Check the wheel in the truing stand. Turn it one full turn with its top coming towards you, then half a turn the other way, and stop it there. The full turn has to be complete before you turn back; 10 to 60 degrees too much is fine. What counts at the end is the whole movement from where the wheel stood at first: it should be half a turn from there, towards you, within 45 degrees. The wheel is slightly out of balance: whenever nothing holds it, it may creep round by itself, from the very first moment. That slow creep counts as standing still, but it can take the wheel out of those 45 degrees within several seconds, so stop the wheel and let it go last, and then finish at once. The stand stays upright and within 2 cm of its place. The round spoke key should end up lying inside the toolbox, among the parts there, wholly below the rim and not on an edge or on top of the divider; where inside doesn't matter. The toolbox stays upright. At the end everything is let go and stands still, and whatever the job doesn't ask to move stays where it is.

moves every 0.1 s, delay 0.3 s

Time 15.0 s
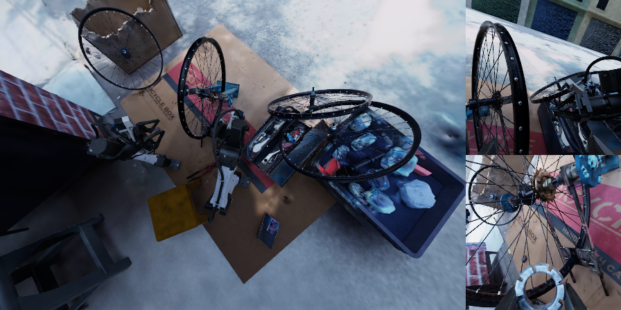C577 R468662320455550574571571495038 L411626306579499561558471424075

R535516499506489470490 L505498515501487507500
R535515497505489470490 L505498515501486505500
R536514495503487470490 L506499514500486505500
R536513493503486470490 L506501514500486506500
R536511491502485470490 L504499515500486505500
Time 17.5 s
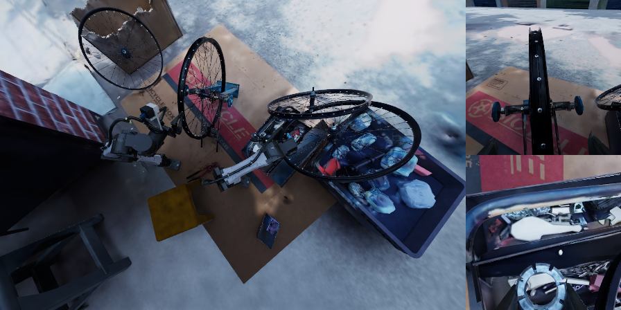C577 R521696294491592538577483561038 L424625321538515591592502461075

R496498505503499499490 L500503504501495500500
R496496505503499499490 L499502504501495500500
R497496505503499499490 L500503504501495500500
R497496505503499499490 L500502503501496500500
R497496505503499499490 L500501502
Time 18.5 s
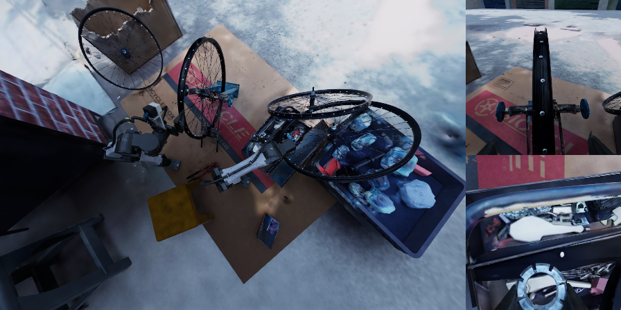C577 R520697295493592538576481562038 L425625322533513594594502467075

hold
hold
hold
hold
R499505504 L503502511500501500494
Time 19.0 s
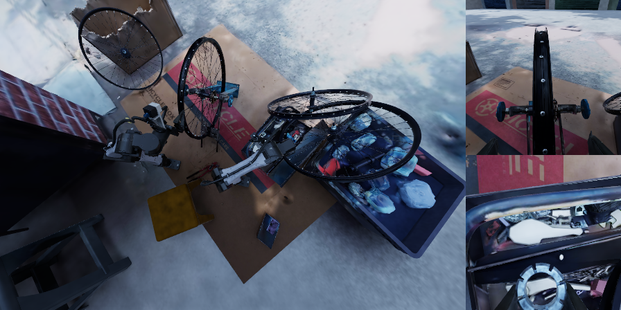C577 R520697295492592539577480561038 L425625322532514594594502467075

R497511507 L506504522500501500494
R493519510 L509509529500502504500
R491524511 L509509530500504506500
R490529510498503501490 L508507524500505505500
R490531508498503502490 L507506517500506505500
R491532505497503502490 L503510500500506504460
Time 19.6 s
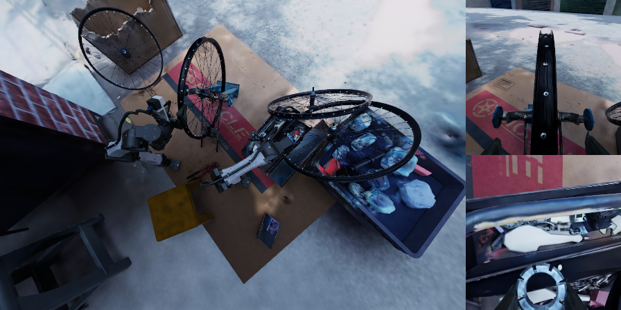C577 R519703300492591541575478562038 L427627332529512595596498471070

R492531503497503501490 L499514488500505503460
R494526502497503500490 L494521477500504502472
R495521500497503500490 L489523470500503500490
R498515499497502499490 L486527468500502499494
R499512498497502499490 L486530468500502498494
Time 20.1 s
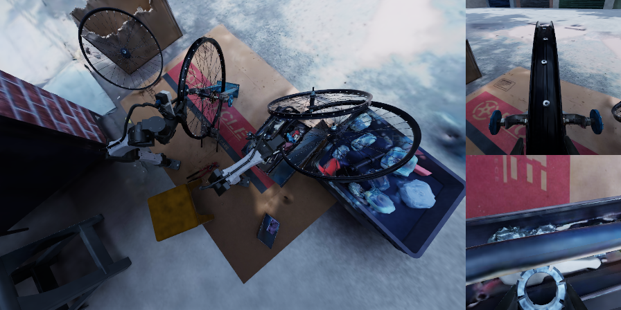C577 R514716305491590542576479562038 L428634334530514594595504469027

R501507497497502499490 L486532471500502498494
R502504496498502499490 L486533473500502499504
R503502496498501498515 L487535475
R503501496498501498515 L488537477499503499500
R503500496498501498510 L489539479499503499500
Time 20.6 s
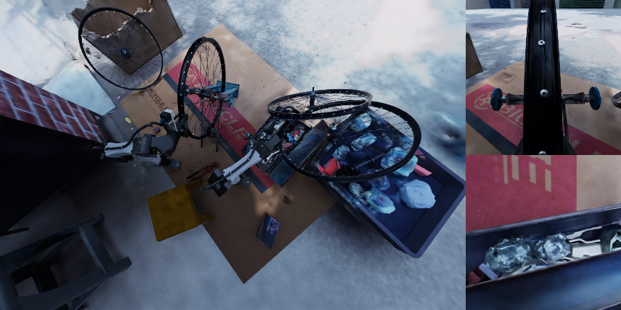C577 R513719305490591541577481561040 L425647323529513595595503470027

R504499496 L489541481499504499500
R506490494 L490542484499503500540
R509480492 L491543486499503501540
R514466491 L493532491499502497525
R520457492500500496500 L494523494500501496505
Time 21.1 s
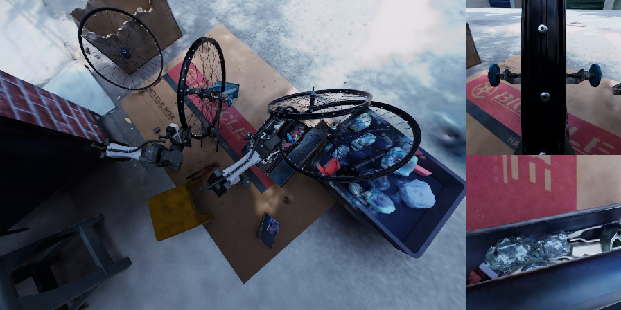C577 R513719305491591541577481561051 L423663317531514594595505468045

R518465493500499496500 L493512496500500496500
R518464493500498496500 L494494497
R517460490500498498500 L495480497
R517464493501498497500 L498464499500501496500
R515473496501498496500 L501455501500501495500
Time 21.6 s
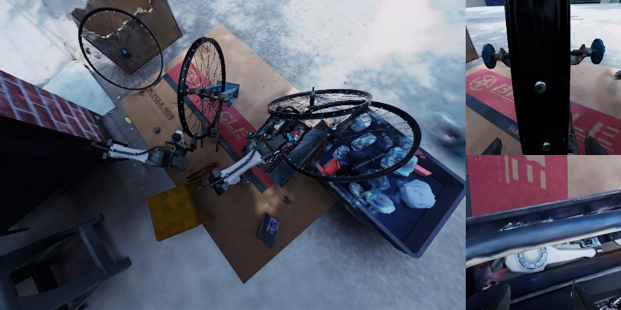C577 R516706301491591539578482560051 L421673315531515594594506468069

R510481497501498498500 L501455504
R508486497 L501468503
R507491498 L503471507501501503500
R506494499 L506470510501502504500
R505496500 L507464513500502504500
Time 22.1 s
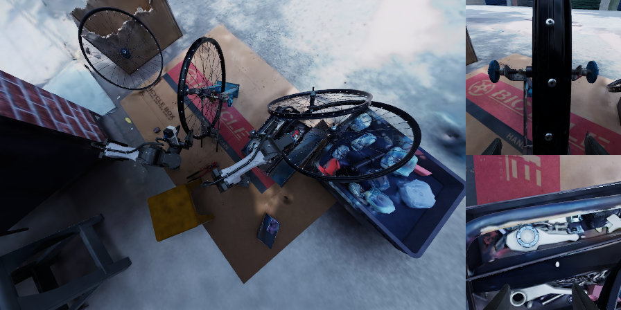C577 R519695298493592540578480560051 L421656316532513594595498468069

R504496500 L505472510500503504500
R504496500 L508474513500503505500
R504496500 L511474517500503505500
R503497500 L512470520500503504500
R502498500 L510477515500504504500
